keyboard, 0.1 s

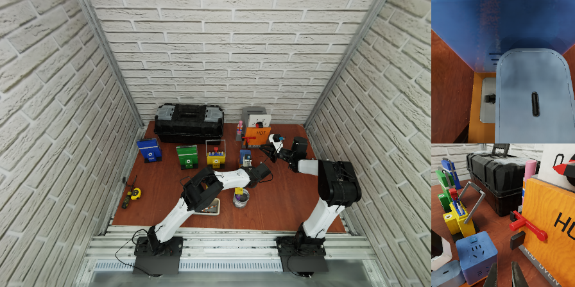R 254 740 558, -82 23 53, 54 -1 84, 13. L 163 864 468, -1 77 64, 100 4 -4, 49. Camera 885, 1 78 62, 100 -1 0

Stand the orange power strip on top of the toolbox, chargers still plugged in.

R> x1 L> r8 x42
